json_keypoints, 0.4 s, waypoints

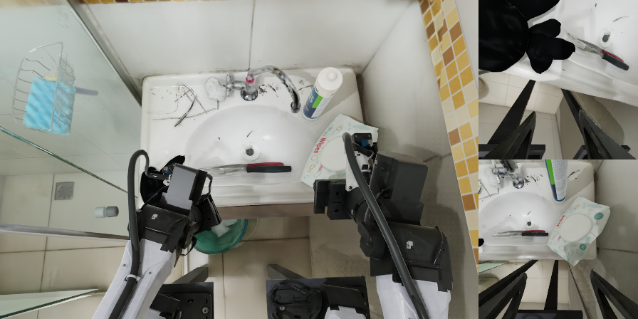R 238 -196 163, 48 1 -88, 0 -100 -1, 90. L 198 93 60, 16 -12 -98, 34 -92 17, 60. Camera 136 12 769, 26 -2 -97, -4 -100 1
{"right": {"points": [180.2, -197.1, 268.7, 237.8, -141.0, 163.9, 238.1, -251.1, 163.0]}, "left": {"points": [179.0, 107.3, 177.5, 211.9, 55.5, 66.9, 184.5, 129.6, 53.1]}}

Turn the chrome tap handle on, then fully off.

{"right": {"points": [180.1, -197.3, 268.6, 237.6, -141.4, 163.8, 237.9, -251.1, 163.0]}, "left": {"points": [229.0, 93.0, 207.3, 267.1, 40.4, 98.7, 237.0, 113.5, 82.6]}}
